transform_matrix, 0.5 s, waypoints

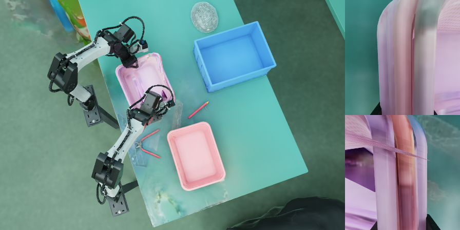R 314 86 98, 27 27 -92, 8 -96 -26, 40. L 289 339 100, 32 -21 -92, 11 -96 25, 41. Camera 312 -196 1362, 6 18 -98, 95 -32 0
right matrix: 0.959 0.081 0.270 0.314 0.006 -0.963 0.268 0.086 0.282 -0.255 -0.925 0.098; gripper: 0.040
left matrix: 0.942 0.106 0.317 0.289 0.179 -0.961 -0.210 0.339 0.283 0.254 -0.925 0.100; gripper: 0.041

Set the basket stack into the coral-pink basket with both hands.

right matrix: 0.950 0.055 0.308 0.348 -0.025 -0.968 0.250 -0.037 0.312 -0.245 -0.918 0.185; gripper: 0.000
left matrix: 0.936 0.071 0.344 0.334 0.155 -0.962 -0.223 0.218 0.316 0.262 -0.912 0.182; gripper: 0.000
